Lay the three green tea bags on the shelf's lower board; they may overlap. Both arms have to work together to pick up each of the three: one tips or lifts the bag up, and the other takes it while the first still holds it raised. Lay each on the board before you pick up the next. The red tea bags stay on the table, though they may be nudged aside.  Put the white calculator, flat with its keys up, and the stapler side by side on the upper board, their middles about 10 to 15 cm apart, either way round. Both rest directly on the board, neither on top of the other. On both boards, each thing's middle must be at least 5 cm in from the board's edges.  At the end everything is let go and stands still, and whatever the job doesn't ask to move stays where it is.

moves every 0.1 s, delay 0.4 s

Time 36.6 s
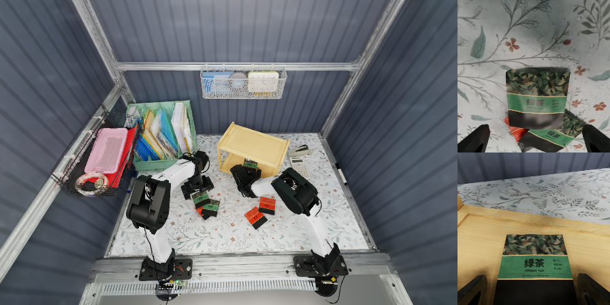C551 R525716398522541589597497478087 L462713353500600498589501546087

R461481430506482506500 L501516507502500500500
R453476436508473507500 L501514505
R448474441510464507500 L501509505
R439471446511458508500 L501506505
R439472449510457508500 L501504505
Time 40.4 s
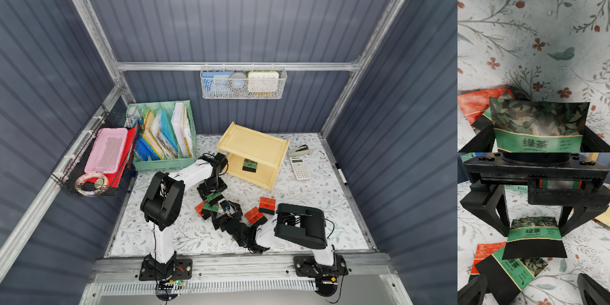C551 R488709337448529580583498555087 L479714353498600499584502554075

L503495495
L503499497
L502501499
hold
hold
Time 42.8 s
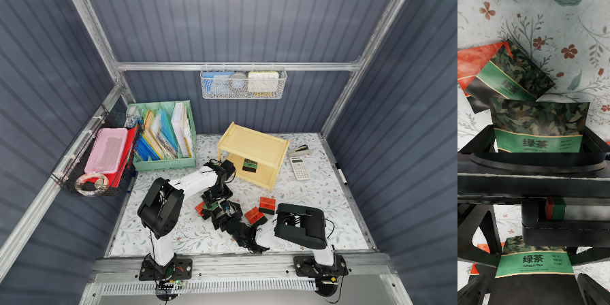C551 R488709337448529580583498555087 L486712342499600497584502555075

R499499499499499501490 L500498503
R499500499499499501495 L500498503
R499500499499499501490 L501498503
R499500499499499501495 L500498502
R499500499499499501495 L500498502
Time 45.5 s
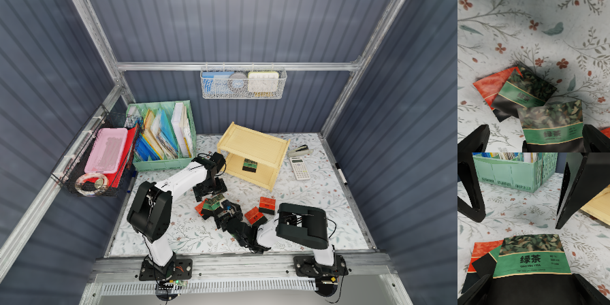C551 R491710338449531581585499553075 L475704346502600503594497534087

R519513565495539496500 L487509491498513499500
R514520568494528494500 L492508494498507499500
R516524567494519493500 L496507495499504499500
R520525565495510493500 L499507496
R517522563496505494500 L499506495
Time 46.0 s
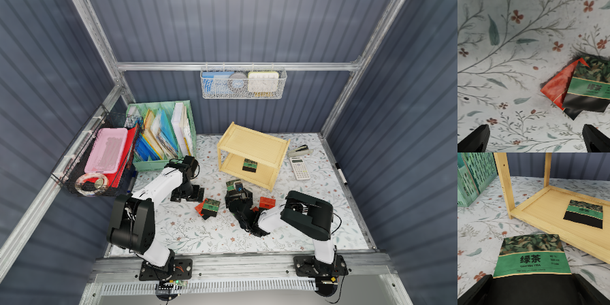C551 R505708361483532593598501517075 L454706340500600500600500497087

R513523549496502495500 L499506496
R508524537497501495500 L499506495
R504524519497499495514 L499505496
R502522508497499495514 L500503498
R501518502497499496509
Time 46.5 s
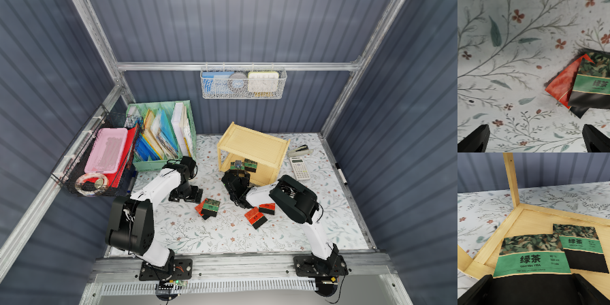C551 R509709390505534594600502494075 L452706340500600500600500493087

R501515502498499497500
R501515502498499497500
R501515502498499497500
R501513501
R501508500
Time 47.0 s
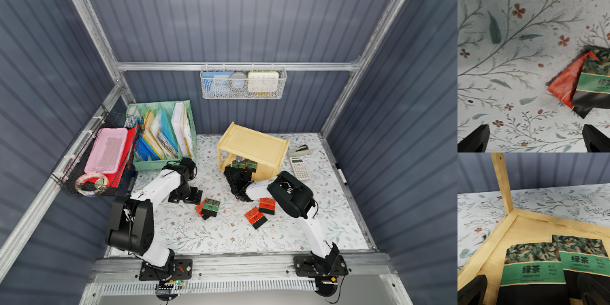C551 R510711397506535594600500493087 L452707339500600499600500492087

R501502501
hold
hold
R502498490500502501500
R503496479500504501500
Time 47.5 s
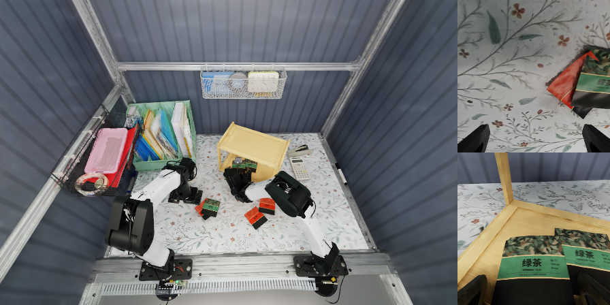C551 R510715397506537593600497495087 L452708339500600499600500492087

R501494457501504501500
R501491438501504501500
R493486424501498501500
R489484422502495502500
R484479425504487504500
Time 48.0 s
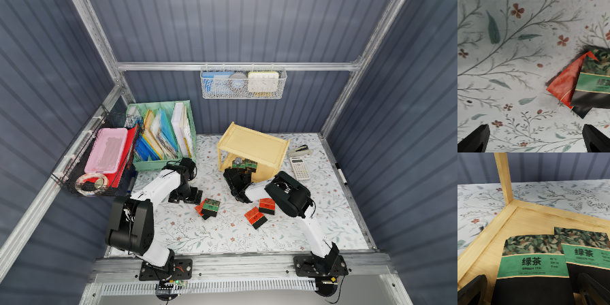C551 R510716395507536593600498494087 L452708339500600499600500492087

R480475428506480505500
R477474429507473505500
R471473430507468505500
R470474434506468505500 L514503501500497500500
R471476437506469505500 L528506503500495500500
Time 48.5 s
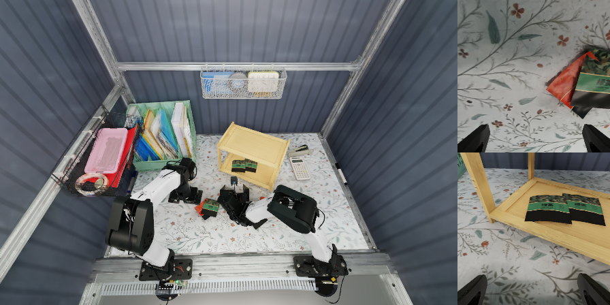C551 R504715365494537593600497507087 L452708339500600499600500492087

R480480451504476504500 L551511503500496500500
R488485463503483503500 L568515505
R495487479502491502500 L560511508501498500500
R499489489501495502500 L545507509502497499500
R502491495501498502500 L526503509502497499500
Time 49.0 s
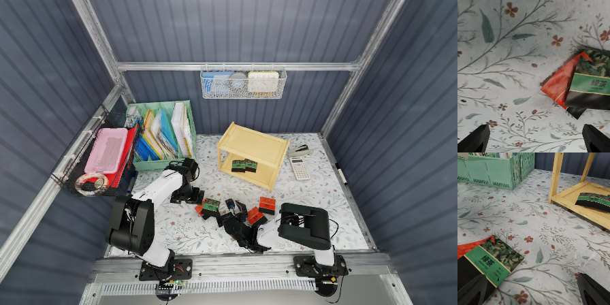C551 R494710337458532585589497545087 L456708339500600499600500493087

R503492495 L517502507
R503492496 L512502505
R504493496 L510501504
R502493496 L507501504
R501495497 L506501505
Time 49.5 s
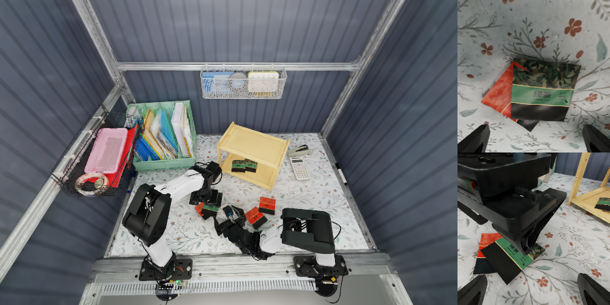C551 R492709331449530581584497554087 L474712339500600498600500492087

R500498499 L506501505
L506501504
L505501503
L504500502
L502500502
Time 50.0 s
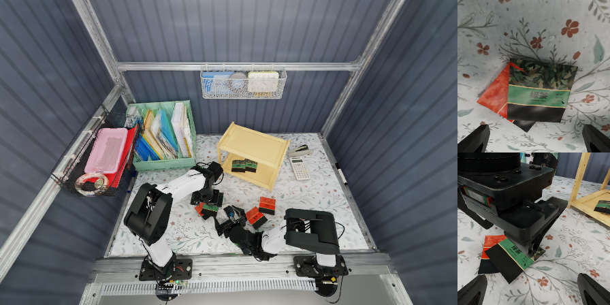C551 R492707330448529580584498555087 L475713339500600498600500493087

hold
hold
hold
L500509507502510504500
L500519514504518508500
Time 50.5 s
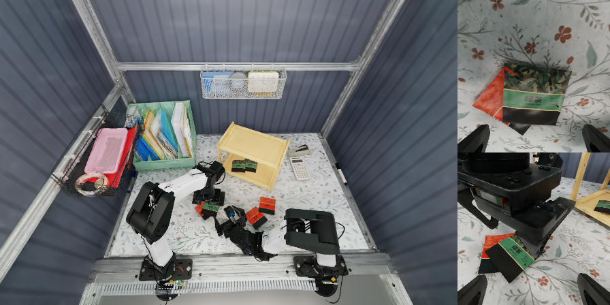C551 R492707330448529580584498555087 L477713340500600498600500493087

L501525514504516507500
L500525510503510504500
L498520506503505502500
L496520501502503502500
L493519497500502503500
L493517495499502503500
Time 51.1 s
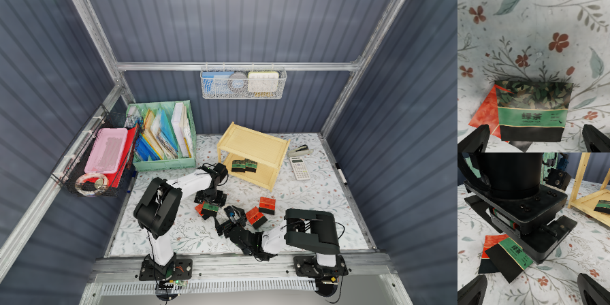C551 R492707330448529580584498555087 L478718343496600499598504483087

L493511496499502503500
L494507496499502502500
L494507496499502502500
L494507496499502502500
L494507496499502502495
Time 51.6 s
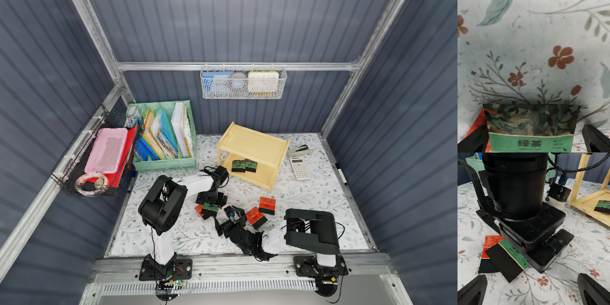C551 R492707330448529580584498555087 L478724344495600501598505481087

L494507496499502502495
L495506496499502502495
L496506496499501501495
L496506496499501501495
L496506496498500501495
L496506495498500501495
L496506495498500501495
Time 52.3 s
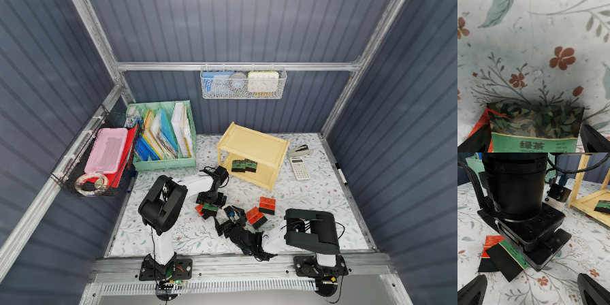C551 R492707330448529580584498555087 L478724344495600501598506480082

L497506495498500501495
L496506495498500501495
L497506495498500501507
L497506495
L497506495
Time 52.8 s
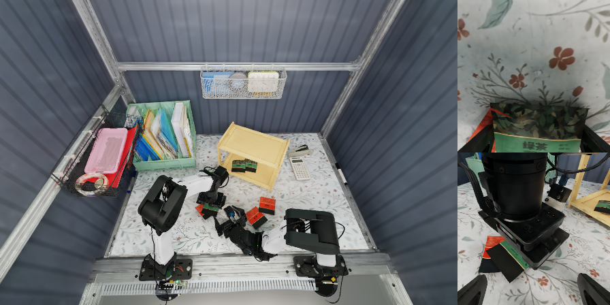C551 R492707330448529580584498555087 L477724344495600502598506479076

L496506495
L496506495
L497506495
L497506494
L497506495
L496506495
L496506495
L497506495
L497506495
L497506495
L496506495
R512500494 L495496491497497502500
R524500488500499500500 L493485488495495503500
R507501500 L494474496496479501500
R479495515500499504500 L496463505497464500500
R464494527501500506500 L501460518500451497500
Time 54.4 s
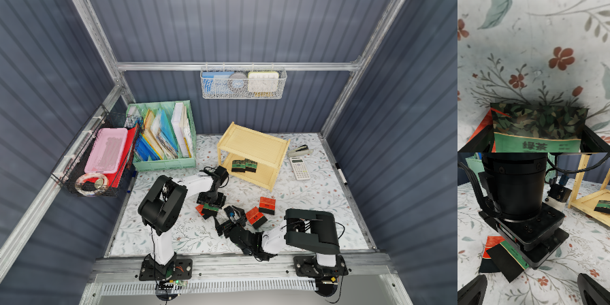C551 R493707330448529580584498555087 L477724344495600502598506479076

R467500532501501504500 L502464526501443495500
R482503521 L500473521500446495500
R490502510 L500481515498451496500
R493498502 L505486500497467497500
R493497501 L509488490498480498500
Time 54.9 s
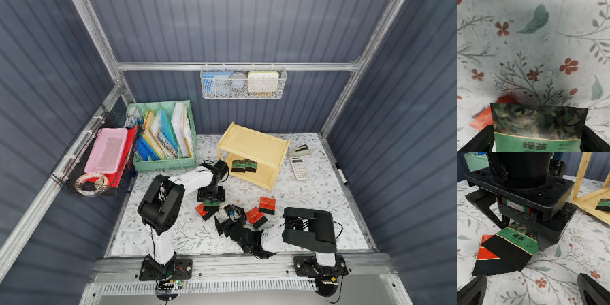C551 R491709333448530580583498555087 L478716348495600500600505509076

R494497502 L507490488498489498500
R494497502 L505490490499493499500
R495498502 L502490492499495499500
R497499501 L500490493499496499500
L500490494499497499500
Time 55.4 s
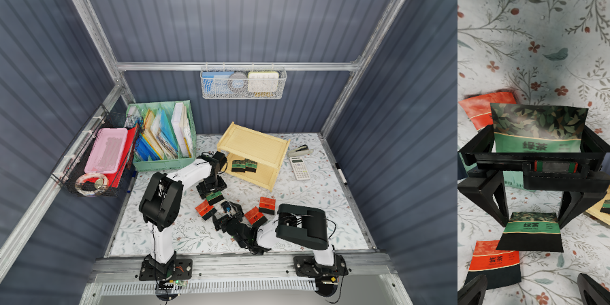C551 R489710336448530580583497555087 L479712353499600500586501551076

L500490494
L500490495
L500491497
L501493499
L501497500
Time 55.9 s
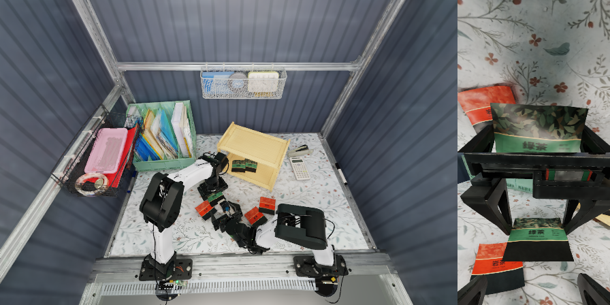C551 R488709336447529580583498555087 L480712352499600499584501554076

hold
hold
L501499502
hold
hold
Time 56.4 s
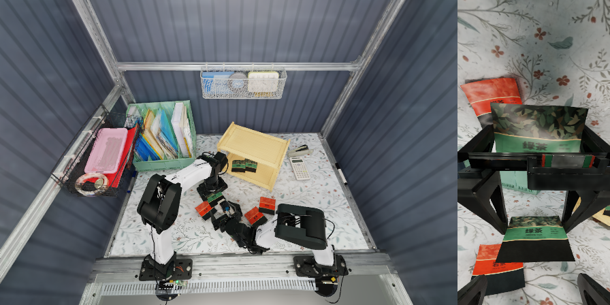C551 R488709336447529580583498555087 L480710351500600499583501555076

L501499502
L501499502
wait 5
L501505498500500500505
L503509496
L505509491
L506509486
L507507482
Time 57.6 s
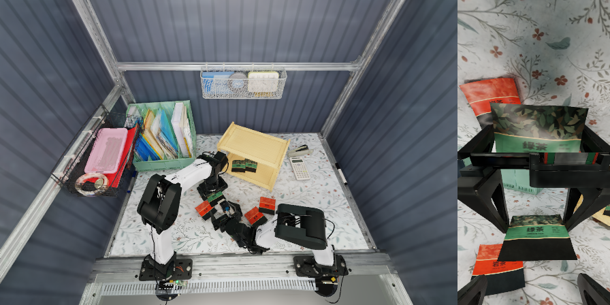C551 R488709336447529580583498555087 L480709351500600499583500555076

L508503482
L507501485
L506501487
L502502491
L500503495
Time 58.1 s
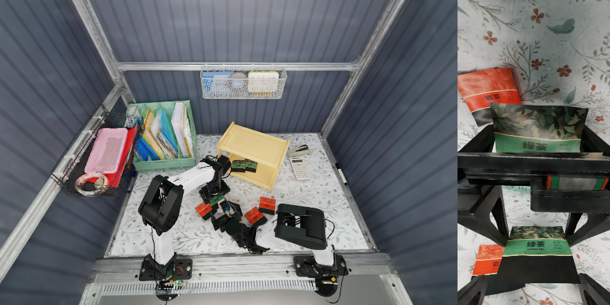C551 R488709336447529580583498555087 L483711347499600498584501554075

R500500500500500500495 L498503497
R500501500500500500495 L498503498
R499500500500500500490 L498503498
R499500499499499500490 L499503498
R499499499499499500490 L499502499
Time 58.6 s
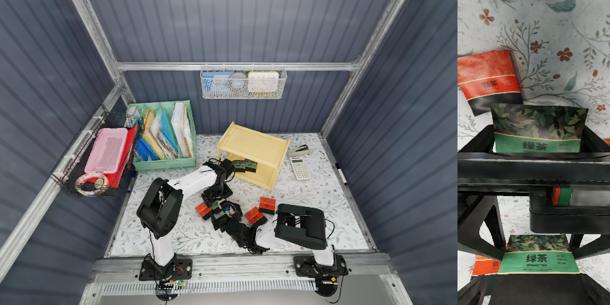C551 R488709337448529580583498555087 L485711343500600499584501554075

R498499499499499501490
R499498499500499501490
R499498500500499501490
R499498500500500501505
R499498500
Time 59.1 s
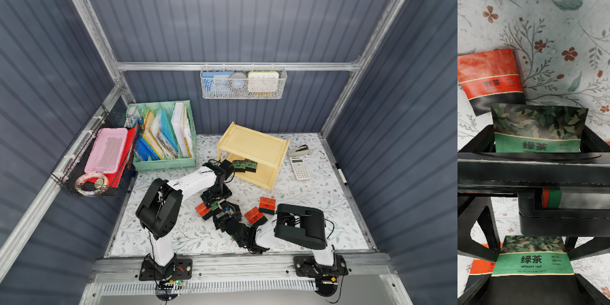C551 R488710337448529580583497555075 L485711342499600499583501555075

R499498500
R499498500
R499498500
R499498500
R499498500
